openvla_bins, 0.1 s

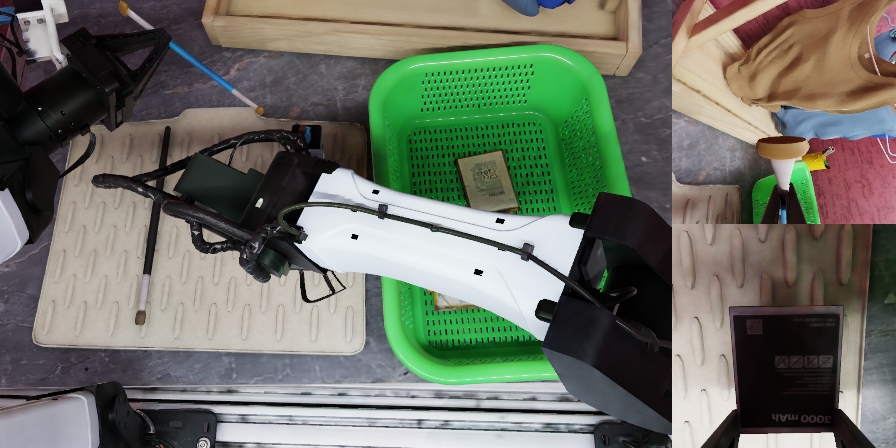R -30 18 692, 6 6 100, 100 3 -6, 62. L -185 -187 621, 66 -64 38, 32 -22 -92, 5. Camera 705, -8 -34 -94

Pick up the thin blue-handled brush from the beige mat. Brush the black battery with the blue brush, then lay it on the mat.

128 128 129 128 128 128 136 128 128 128 128 128 128 0
